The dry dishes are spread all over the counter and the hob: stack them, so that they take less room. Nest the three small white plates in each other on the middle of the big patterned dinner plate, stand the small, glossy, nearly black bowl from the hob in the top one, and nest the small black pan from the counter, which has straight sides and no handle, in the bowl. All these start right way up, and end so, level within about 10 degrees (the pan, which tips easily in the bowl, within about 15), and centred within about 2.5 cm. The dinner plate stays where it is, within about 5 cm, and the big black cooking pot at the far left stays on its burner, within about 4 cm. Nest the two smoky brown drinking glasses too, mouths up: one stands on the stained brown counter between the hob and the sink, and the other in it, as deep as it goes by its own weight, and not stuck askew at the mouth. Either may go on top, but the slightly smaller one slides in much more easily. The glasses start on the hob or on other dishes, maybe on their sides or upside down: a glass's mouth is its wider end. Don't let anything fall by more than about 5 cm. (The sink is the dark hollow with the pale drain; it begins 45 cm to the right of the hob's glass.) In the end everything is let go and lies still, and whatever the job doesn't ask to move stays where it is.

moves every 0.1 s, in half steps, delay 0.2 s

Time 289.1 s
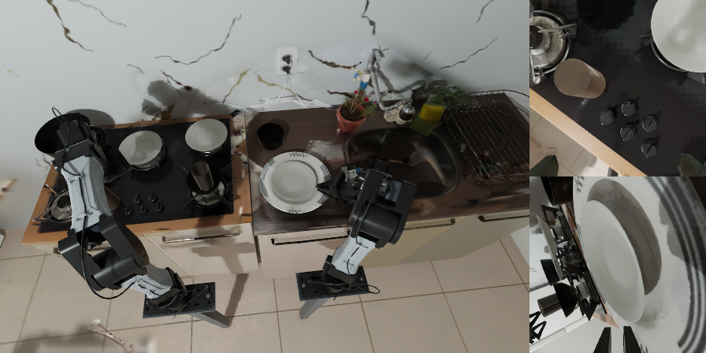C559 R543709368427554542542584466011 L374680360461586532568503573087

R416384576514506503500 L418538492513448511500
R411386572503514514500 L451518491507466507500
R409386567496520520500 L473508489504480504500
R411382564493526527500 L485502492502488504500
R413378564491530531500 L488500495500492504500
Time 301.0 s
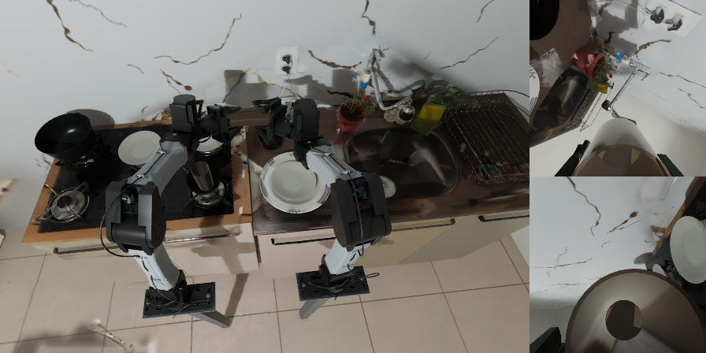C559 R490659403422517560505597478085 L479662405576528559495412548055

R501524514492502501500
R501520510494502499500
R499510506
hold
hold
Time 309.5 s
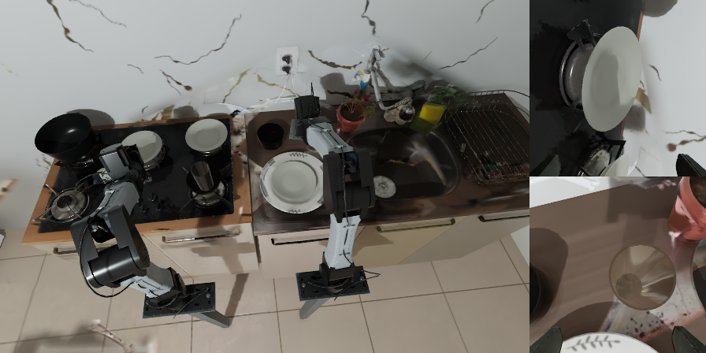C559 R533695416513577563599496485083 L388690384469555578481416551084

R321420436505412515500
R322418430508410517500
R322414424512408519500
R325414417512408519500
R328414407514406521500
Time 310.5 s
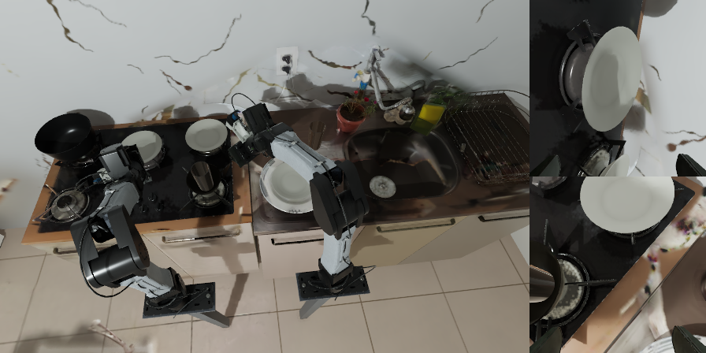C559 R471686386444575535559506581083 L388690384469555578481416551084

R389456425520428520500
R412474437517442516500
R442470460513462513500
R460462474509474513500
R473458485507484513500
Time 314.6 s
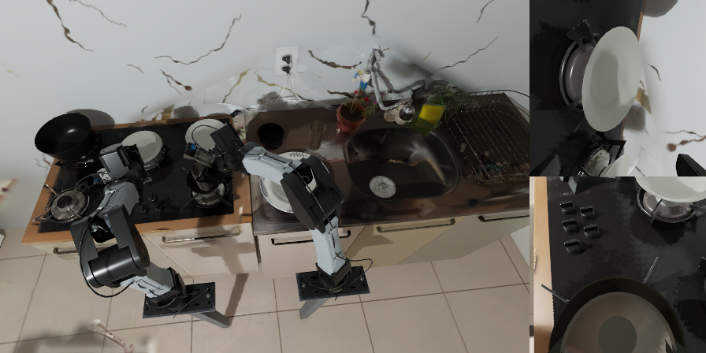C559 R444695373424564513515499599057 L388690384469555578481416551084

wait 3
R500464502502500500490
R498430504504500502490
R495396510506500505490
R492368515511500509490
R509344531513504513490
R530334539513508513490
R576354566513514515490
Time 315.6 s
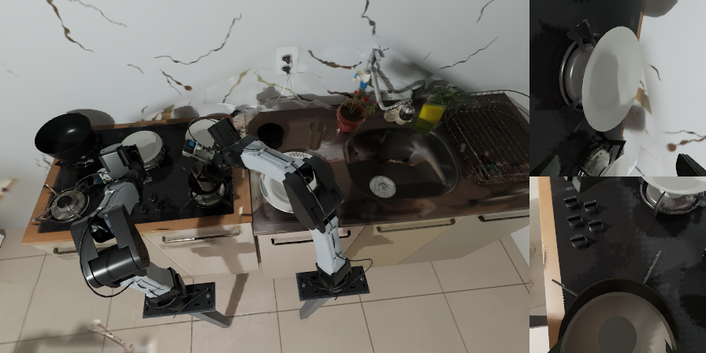C559 R445689372429569509516503599057 L388690384469555578481416551084

R612366591516518520490
R635384600520520520490
R640396594524516520490
R637406580526512521490
R638416570526512519490
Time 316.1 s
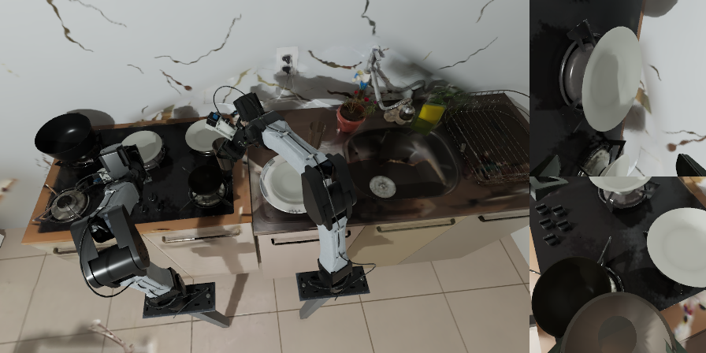C559 R469678391430568523534504594057 L388690384469555578481416551084

R643428562528512517490
R643432560531510515490
R645432554535510513490
R646430552537510512490
R646434544539510508490
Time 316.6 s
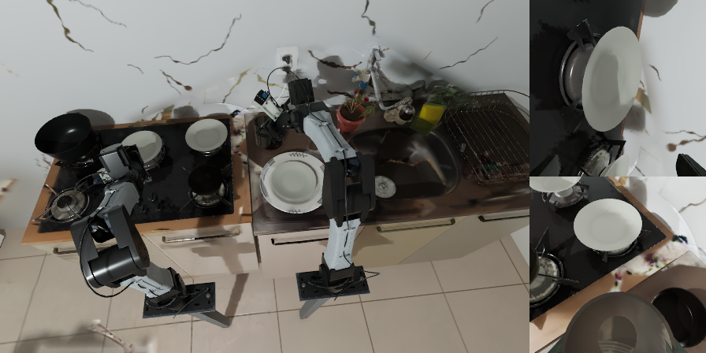C559 R502675408432561541550497587057 L388690384469555578481416551084

R647436542542510506490
R641448534542508502490
R636458529540508500490
R607482520536504498490
R581502516531500495490
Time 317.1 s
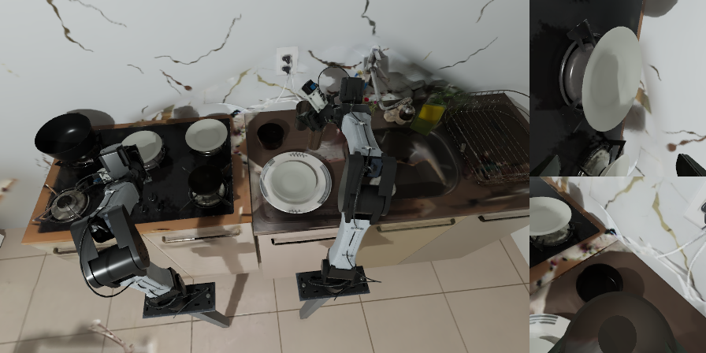C559 R536672420440549563563481575057 L388690384469555578481416551084

R538518506520494498490
R512524503514492499490
R498510500510492501490
R496494500508492501490
R498480500508492501490
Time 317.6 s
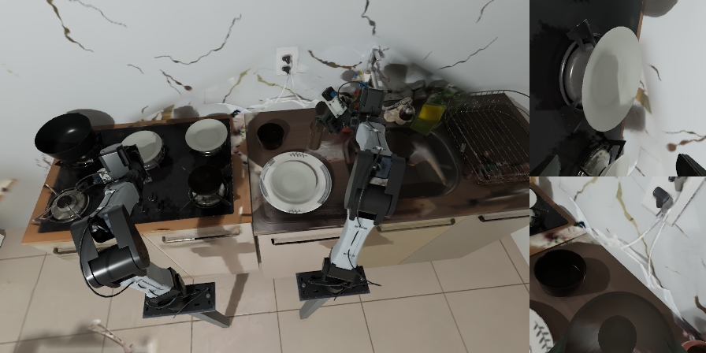C559 R546678423443543570565471570057 L388690384469555578481416551084

R498476500510494501490
R498476502510494501490
R500476500508494501490
R500480500506494501490
R502480502506496501490
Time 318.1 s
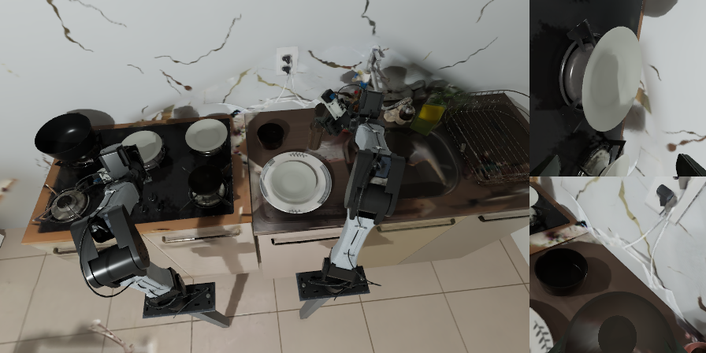C559 R545678423441541570564470571057 L388690384469555578481416551084

R502482502
R502484504
R502484504
R502486504
R502490502
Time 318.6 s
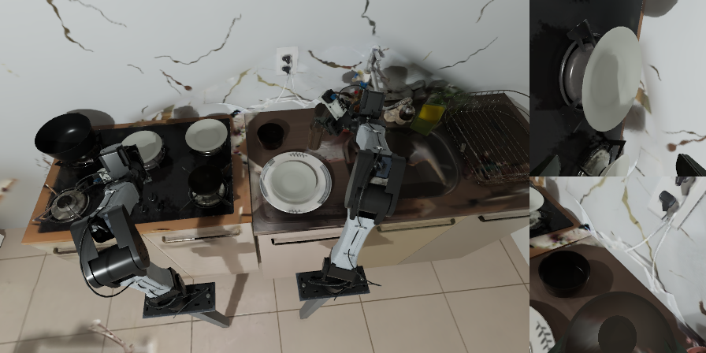C559 R545676422440540569562469572057 L388690384469555578481416551084

R502496502
hold
hold
hold
hold
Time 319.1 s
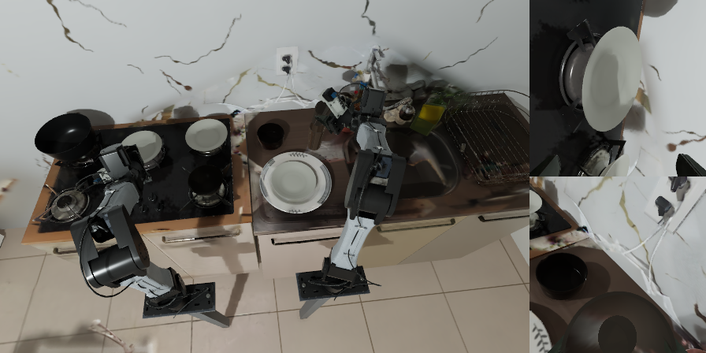C559 R546675423440539570562468572057 L388690384469555578481416551084

R500506500
R498512500498502498490
R498516500
R498522500
R498528500
R498532500
R496542496
R496550496492502499490
R497554494492502501490
R497556494488502501490
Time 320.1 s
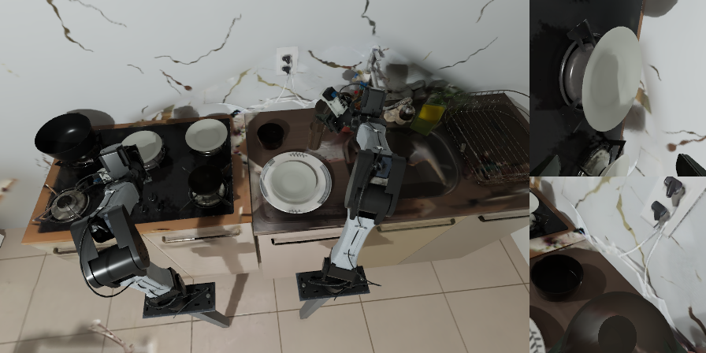C559 R546675424440537571562466570057 L388690384469555578481416551084

R497558492482502500490
R497554492474502499490
R496546498468502499490
R499526510472502497490
R500518516474502495490
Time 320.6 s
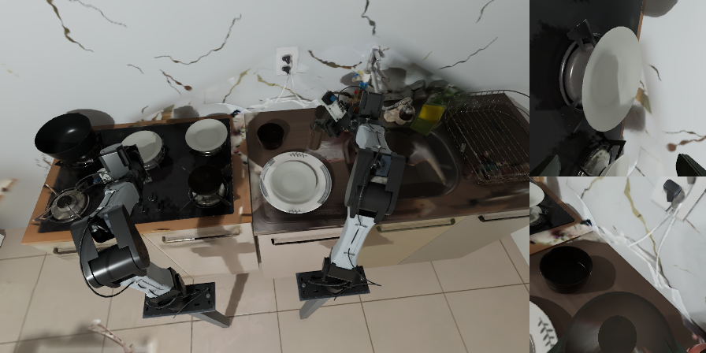C559 R546681422440545566563476574057 L388690384469555578481416551084

R498520518476500496490
R496522520476500496490
R492522517484498494490
R490526517486498495490
R489530513484498496490
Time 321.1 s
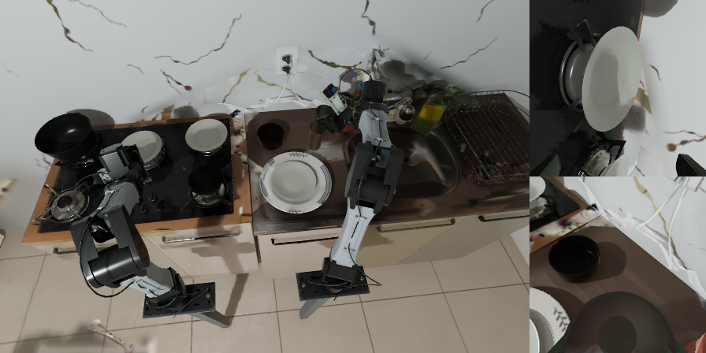C559 R547682424441556558564489576057 L388690384469555578481416551084

R489532513484498496490
R489538511486498497490
R489542509486498495490
R489546507486498495490
R488550503488498495490
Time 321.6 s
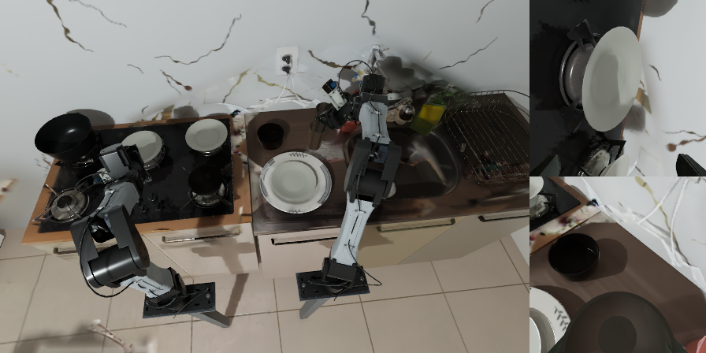C559 R547682427440560554564494577057 L388690384469555578481416551084

R488556501490498495490
R488560501488500497490
R488566499488500497490
R488572497486500497490
R489576493486500497490
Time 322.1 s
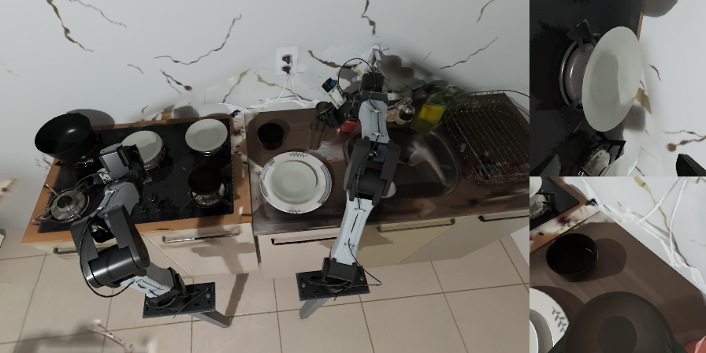C559 R547682428441560554563493577057 L388690384469555578481416551084

R487582491484500498490
R487588489482500498490
R500500500500500500490
R500500500
hold
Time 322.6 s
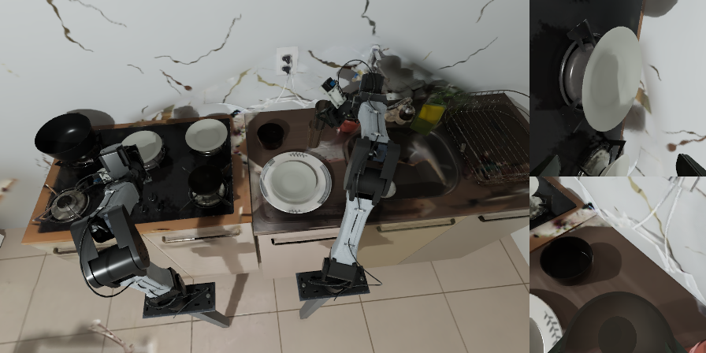C559 R547682429440557556563490577057 L388690384469555578481416551084

R496504502
R496506500
R496508500
R496506502
R498506500
R498506500
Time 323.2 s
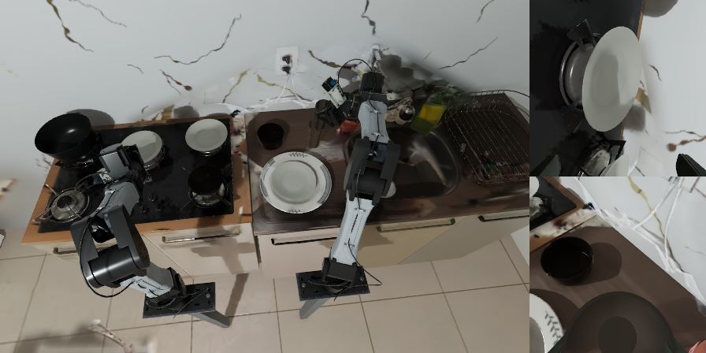C559 R547682429441558556563490577057 L388690384469555578481416551084

R498506500
R498506500
R495494508496498502490
R494482516492498501490
R487484515490498499490
R479490508488500499490
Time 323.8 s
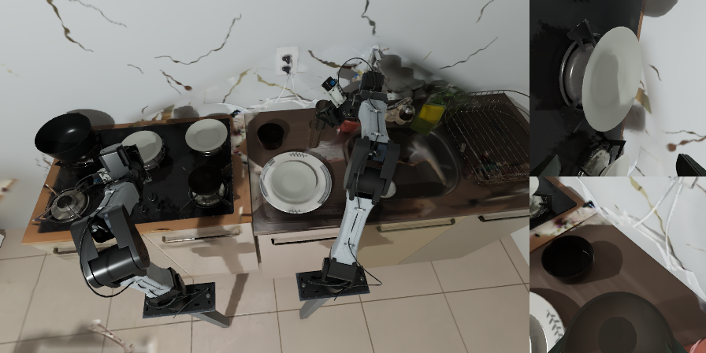C559 R548681430440560553563494577057 L388690384469555578481416551084

R478502504492498499490
R483512506
R491512505
R494508503
R494504501
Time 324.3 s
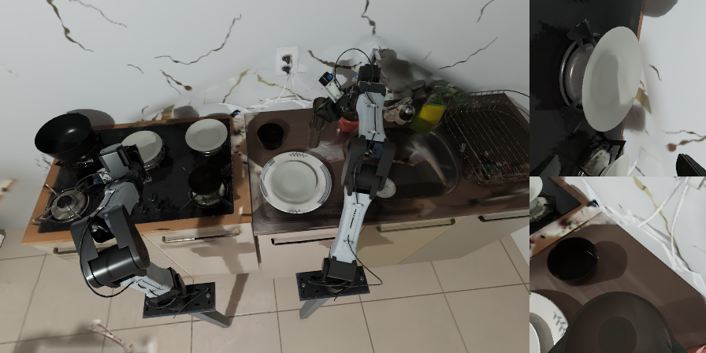C559 R545681431440563550562497578057 L388690384469555578481416551084

R494502501
R494502501
R494502501
R494502501
R494504499
R496504500
R498504498
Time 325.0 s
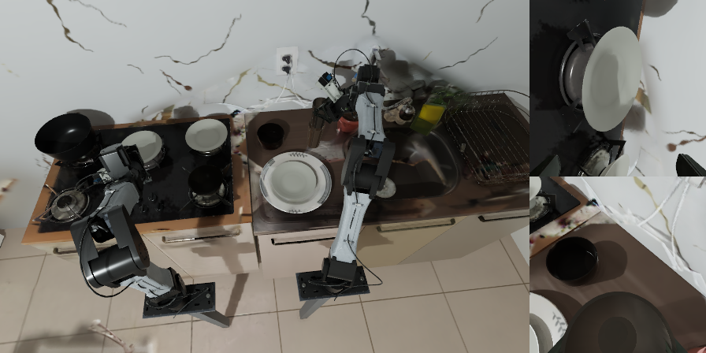C559 R545681431440563550562496578057 L388690384469555578481416551084

R500504498
R500504498
R500504498
R500504498
R500504498
R500504498
R500504498
R500504498
R500504498
R500504498
R500504498
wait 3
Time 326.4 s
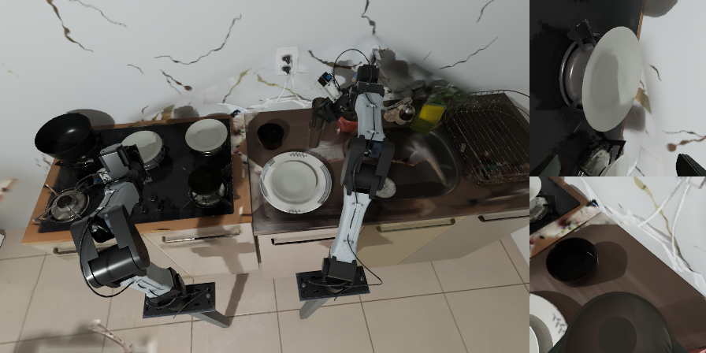C559 R545681431440563550562497578057 L388690384469555578481416551084

hold
R500504500
R500506500
R500508500
R500508502
R502508504
R502512502
R504518500
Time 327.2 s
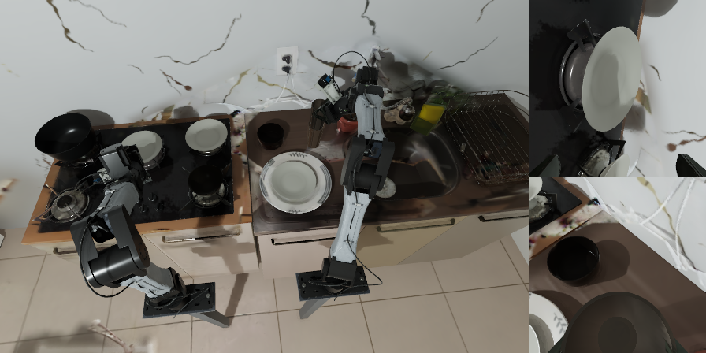C559 R544683431439562550562498579057 L388690384469555578481416551084

R506524501
R500500500500500500490
R500500500500500500490
hold
R504500502
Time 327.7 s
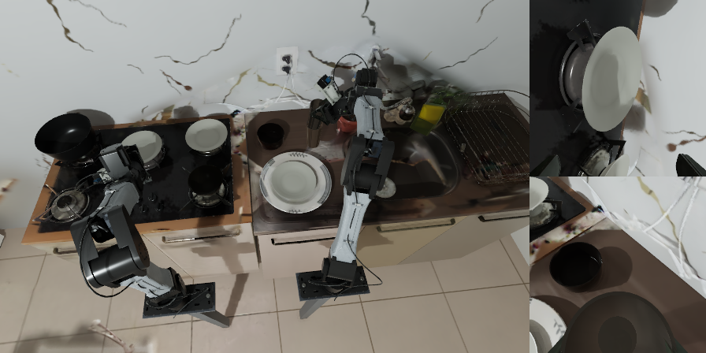C559 R543683431436559549560499580057 L388690384469555578481416551084

R504500502
R510502501
R514502501
R520502500
R522502500
R522502500
R524502502
R522506504
R518510506
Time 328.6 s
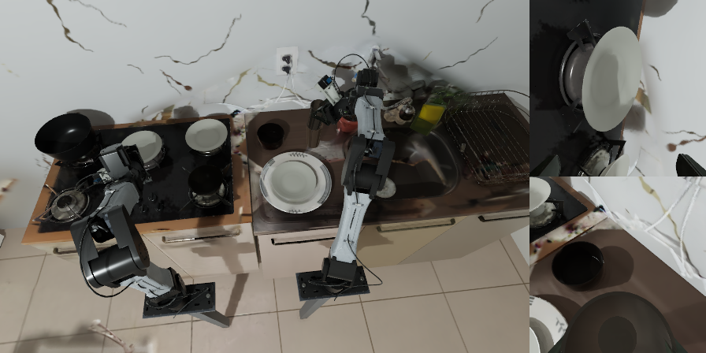C559 R544683431435558549560499580057 L388690384469555578481416551084

R516514506
R516518506
R516518504
R516518504
R516518504
R516518504
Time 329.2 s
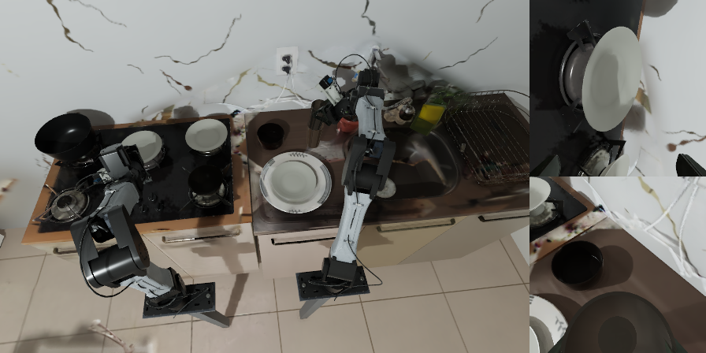C559 R544683431435558549560499580057 L388690384469555578481416551084

R516518504
R516518504
R514518501
R510518501
R508518501
hold
R498472502506500501490
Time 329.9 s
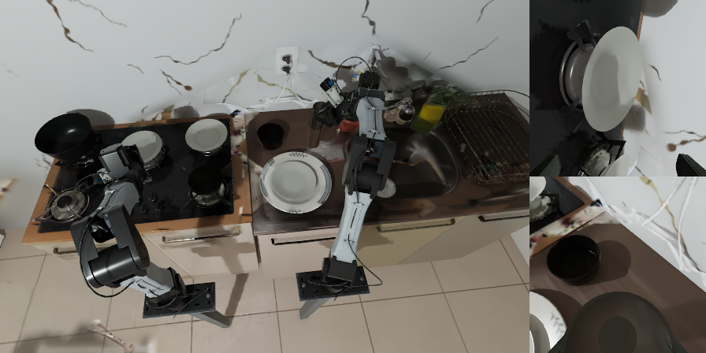C559 R546689431437561548561500579057 L388690384469555578481416551084

R496468502508498503490
R498468502508500503490
R498468502508500501490
R496470500506500503490
R496472498
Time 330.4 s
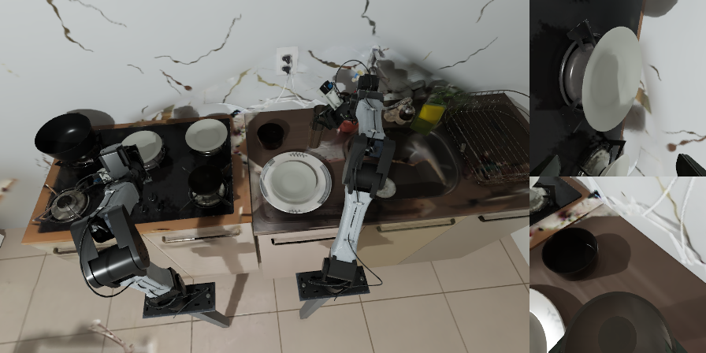C559 R546689431437561548561500579057 L388690384469555578481416551084

R496472498
R496474498
R496482500
R498492500
hold
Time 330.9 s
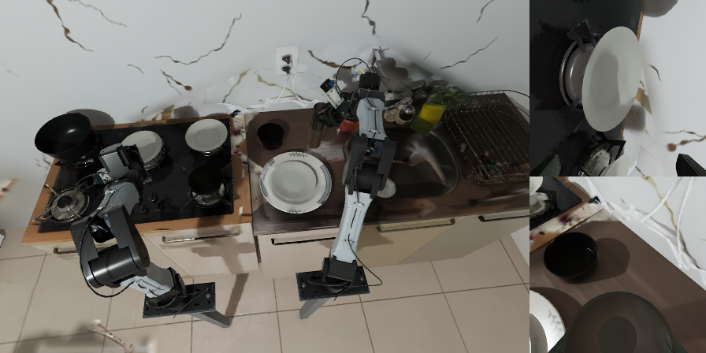C559 R546686431437560550561498580057 L388690384469555578481416551084

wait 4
R498510500498498498490
R498516500
R498516500498500496490
R496524500497500494490
R496530500495500491490
R498532498495500491490
R496536498493500491490
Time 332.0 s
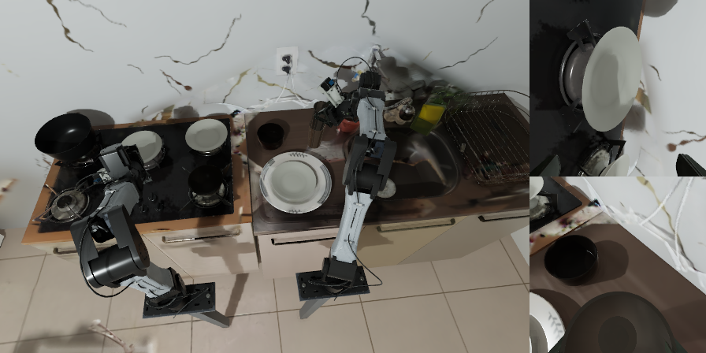C559 R546685431437560550561498579057 L388690384469555578481416551084

R494542497493500491490
R494540497493498491490
R494544497493498493490
R492546497495498493490
R492548497495498493490
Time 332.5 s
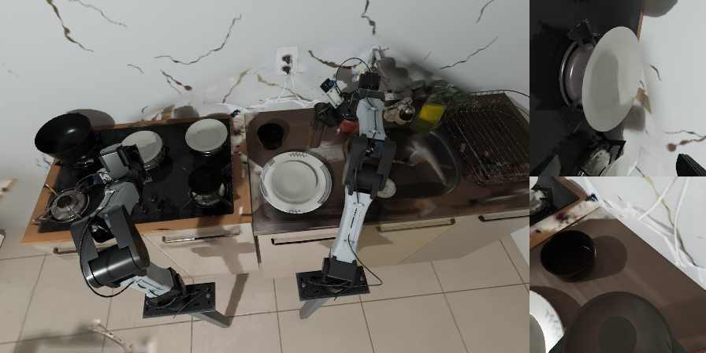C559 R547687431439561550562497579057 L388690384469555578481416551084

R492548497495498493490
R492544497494498495490
R492542497494498495490
R492544497494498495490
R492546497494498495490
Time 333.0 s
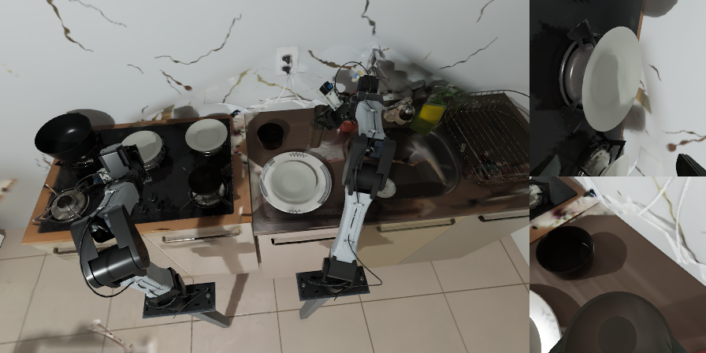C559 R547690431439562550562497578057 L388690384469555578481416551084

R492546495494498495490
R492546495494498495490
R492548495494498495490
R492544495494498495490
R492538495494498495490
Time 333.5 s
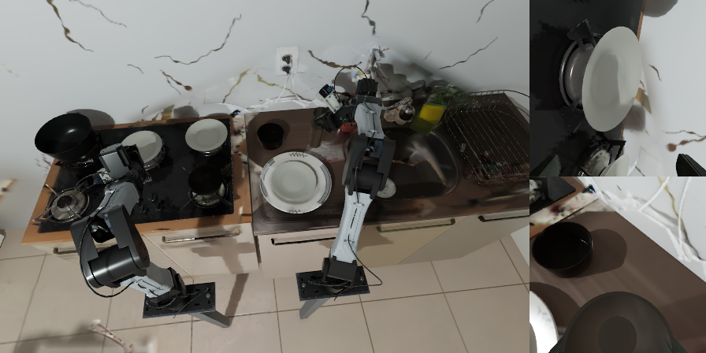C559 R547693432440562551562496578057 L388690384469555578481416551084

R492534497494498495490
R492532497494498495490
R492532497494498495490
R492530497494498497490
R494526497494498497490
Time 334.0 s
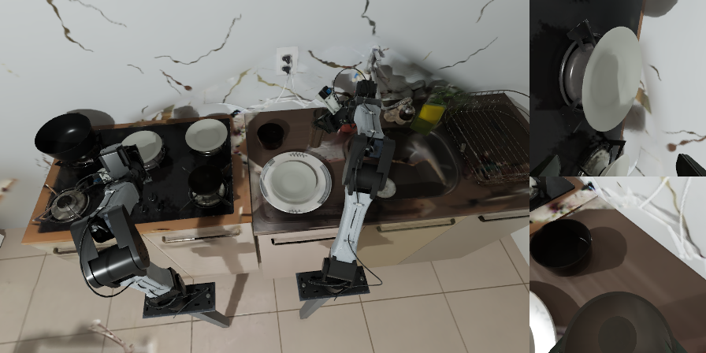C559 R547695431440562550562496578057 L388690384469555578481416551084

R496522498
R498520498
R498518498
R498516498
R498508498
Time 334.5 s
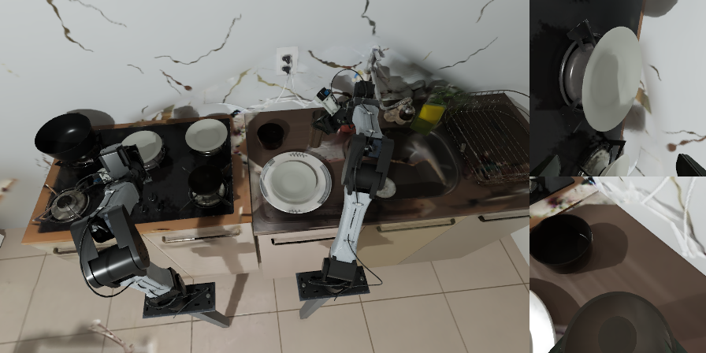C559 R546697431441564549561496579057 L388690384469555578481416551084

R500508498
R500508498
R500508498
R500506500
R500506500
R500506500
R500506502
R502506502
R502506502
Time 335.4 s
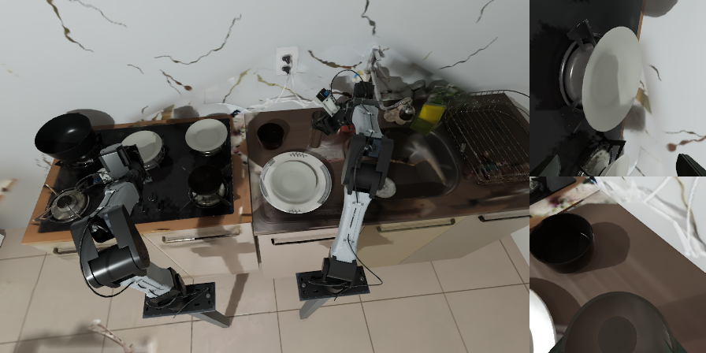C559 R546697431440563549561496579057 L388690384469555578481416551084

R502506500
R502506500
R502506500500500500523
R502506500500500500523
R502504498498500500519
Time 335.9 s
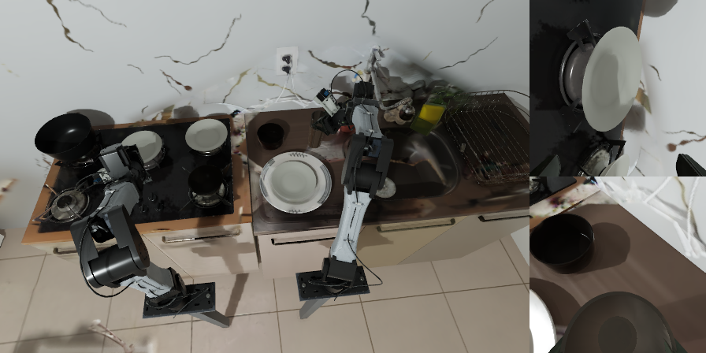C559 R546697431440563549561497579060 L388690384469555578481416551084

R502486498
R502474502508500499500
R500474504508500499500
R508448501508500499500
R515424495510500499500
